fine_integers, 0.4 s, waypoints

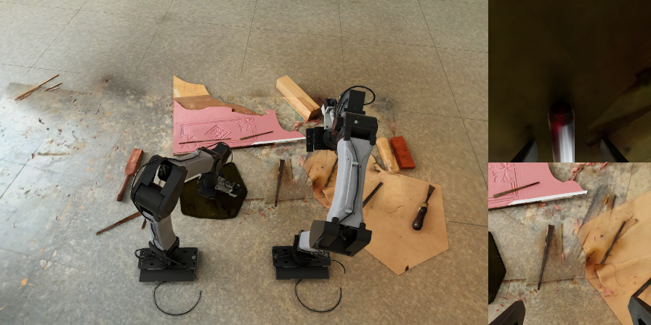R 282 -275 313, 46 0 -89, 0 -100 0, 92. L 254 91 17, -1 2 -100, -96 27 2, 53. Camera -188 -6 980, 51 -3 -86, -2 -100 2
28197,-27532,31263,30513,51,7463,9200,25382,9081,1653,-18965,25022,400,5310

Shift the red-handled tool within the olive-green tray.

27934,-28629,30146,30507,-521,7117,8788,25629,8748,1196,-18935,24988,285,1029
